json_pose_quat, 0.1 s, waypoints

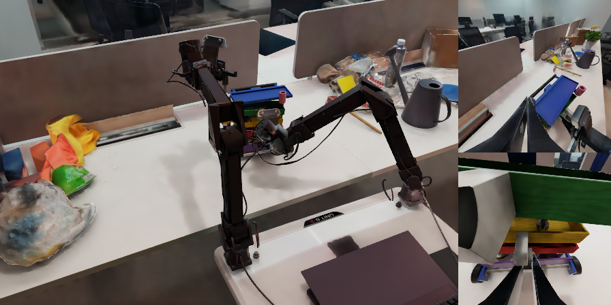R 391 25 108, 91 -17 -39, -18 -98 0, 12. L 469 145 351, 57 -76 -31, -80 -60 1, 0. Camera -663 619 930, 73 -32 -60, -40 -92 0
{"right": {"position": [0.391, 0.025, 0.108], "rotation": [0.050, 0.830, -0.077, 0.551], "gripper": 0.012}, "left": {"position": [0.469, 0.145, 0.351], "rotation": [0.265, 0.727, -0.358, 0.523], "gripper": 0.000}}

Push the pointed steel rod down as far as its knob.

{"right": {"position": [0.391, 0.029, 0.105], "rotation": [0.043, 0.834, -0.070, 0.546], "gripper": 0.000}, "left": {"position": [0.470, 0.145, 0.328], "rotation": [0.264, 0.728, -0.356, 0.522]}}
